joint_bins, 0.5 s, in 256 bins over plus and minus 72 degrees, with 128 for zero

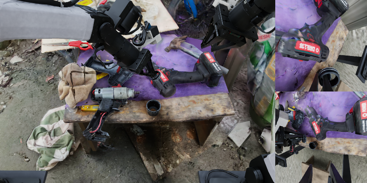R joints 6 87 86 -74 -20 8, 304 -217 221, 20 38 -90, 5 -92 -38, 28. L joints -41 117 87 -30 30 -8, 317 -75 102, 0 -66 -75, -65 -57 50, 6. Camera -84 -36 542, 60 0 -80, 0 -100 0

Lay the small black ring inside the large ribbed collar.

139 143 121 148 108 140 75 125 119 106 156 121 72 0
